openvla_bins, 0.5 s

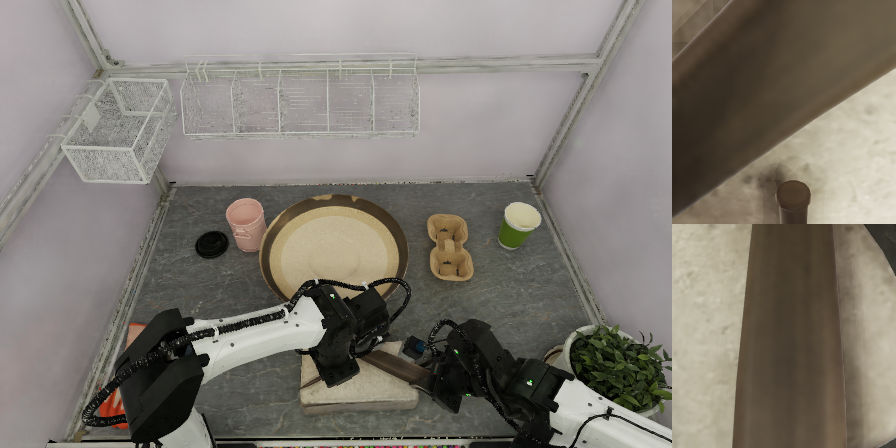R 162 302 773, -58 27 77, 42 -71 57, 32. L -6 289 778, 2 63 77, 43 69 -58, 12. Camera 877, -2 -63 -78

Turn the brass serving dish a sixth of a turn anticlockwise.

127 125 126 128 128 128 152 128 127 127 128 128 128 80
